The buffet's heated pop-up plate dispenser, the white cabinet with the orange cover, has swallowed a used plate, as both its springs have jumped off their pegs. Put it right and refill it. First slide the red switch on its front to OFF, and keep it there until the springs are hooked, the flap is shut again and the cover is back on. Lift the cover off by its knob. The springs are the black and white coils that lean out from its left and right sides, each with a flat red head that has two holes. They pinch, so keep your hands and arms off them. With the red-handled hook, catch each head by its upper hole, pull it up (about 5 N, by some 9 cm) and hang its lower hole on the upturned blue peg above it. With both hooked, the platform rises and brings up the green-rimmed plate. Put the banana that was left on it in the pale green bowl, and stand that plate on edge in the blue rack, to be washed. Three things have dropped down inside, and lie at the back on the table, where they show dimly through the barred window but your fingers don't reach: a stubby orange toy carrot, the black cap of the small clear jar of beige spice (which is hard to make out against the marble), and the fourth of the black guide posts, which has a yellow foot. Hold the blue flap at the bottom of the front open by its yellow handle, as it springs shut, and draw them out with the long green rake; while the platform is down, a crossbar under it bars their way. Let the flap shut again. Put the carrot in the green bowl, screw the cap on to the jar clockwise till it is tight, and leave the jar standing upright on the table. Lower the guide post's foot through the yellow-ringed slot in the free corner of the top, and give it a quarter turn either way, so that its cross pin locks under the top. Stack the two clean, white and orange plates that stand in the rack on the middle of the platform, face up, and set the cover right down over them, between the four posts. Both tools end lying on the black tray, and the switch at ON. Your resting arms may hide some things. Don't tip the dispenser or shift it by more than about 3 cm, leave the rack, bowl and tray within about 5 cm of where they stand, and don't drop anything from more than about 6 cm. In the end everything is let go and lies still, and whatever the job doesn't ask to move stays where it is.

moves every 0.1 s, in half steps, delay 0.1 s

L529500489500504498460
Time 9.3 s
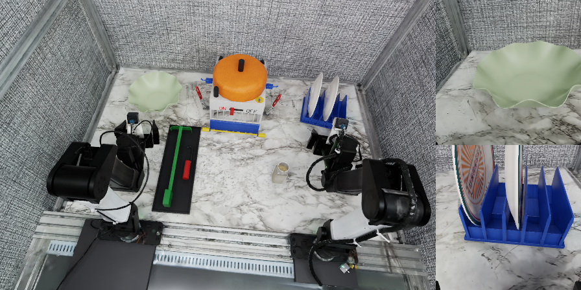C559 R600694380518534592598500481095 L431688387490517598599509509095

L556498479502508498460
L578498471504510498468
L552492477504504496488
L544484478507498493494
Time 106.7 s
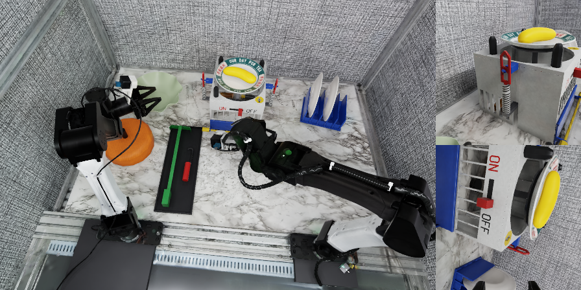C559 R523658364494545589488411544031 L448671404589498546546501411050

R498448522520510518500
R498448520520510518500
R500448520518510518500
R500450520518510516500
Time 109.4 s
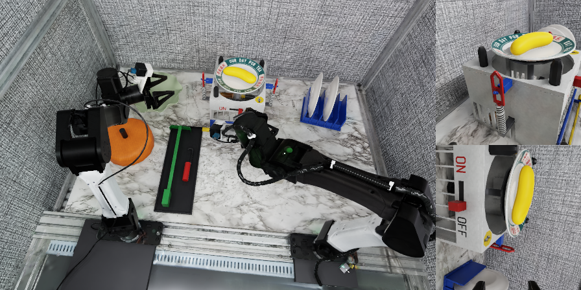C559 R523651367494537593497407537031 L461665409589510544544503410069

L552478519492496521500
L550470518494496523500
L548472520492494525500
L561464527493494529500
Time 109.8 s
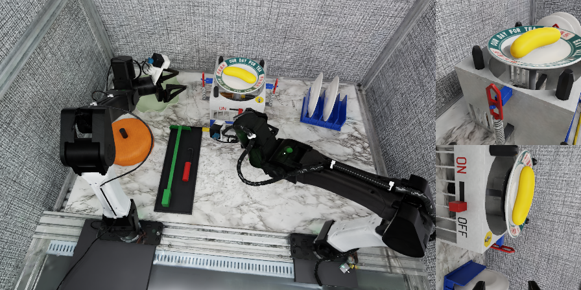C559 R522651367494537593497407537031 L470660413588521543544504410069

L550474516494498523500
L548488516490498523500
L548500522484496526500
L559492531484494528500
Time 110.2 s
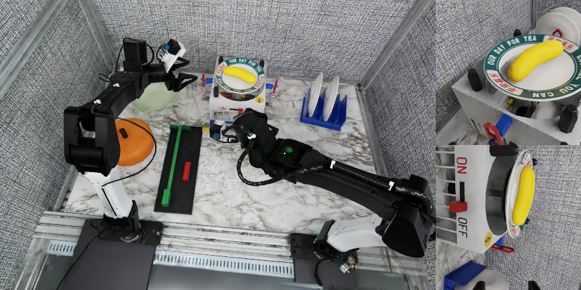C559 R522651367494537593497407537031 L480653417585531543542508410069

L548500520488496523500
L547510514486500521500
L542522516486500521500
L544518522488500521500
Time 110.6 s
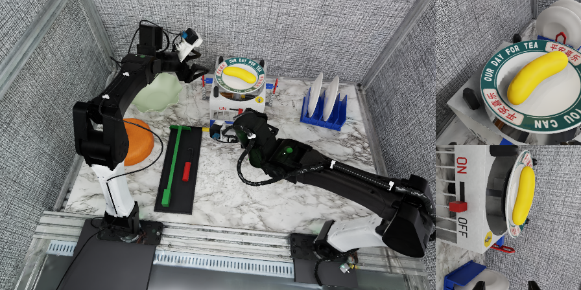C559 R522651367494537593497407537031 L490649420582540541541510409069

L541518514490502519500
L537522505491506515500
L524526504493506513500
L518532502493506511500
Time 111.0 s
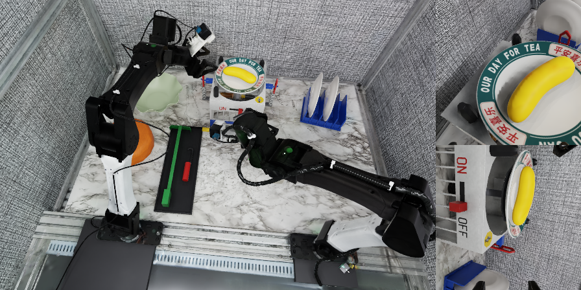C559 R522651367494537593497407537031 L497650422580547538538510408069

L516530505495506509500
L518524502497508506500
L520518502498508504500
L520514502498508504500
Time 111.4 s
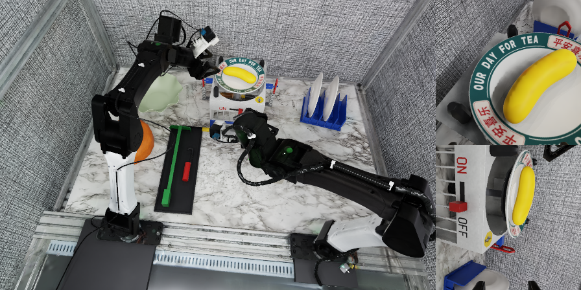C559 R522651367494537593497407537031 L499653423579550534535508407069

L520514502500508502500
L516512501500506502500
L510510499
L508508499
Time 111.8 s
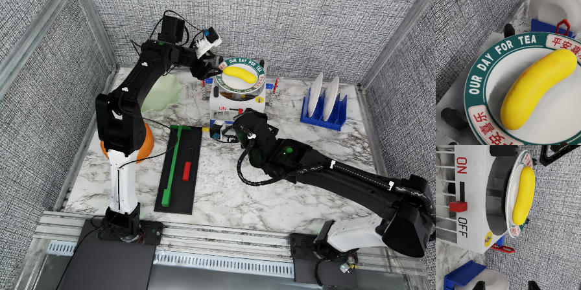C559 R522651367494537593497407537031 L500654423579551533533509406069

L506506499
L506506499
L506506499
L506504499
L506502499
hold
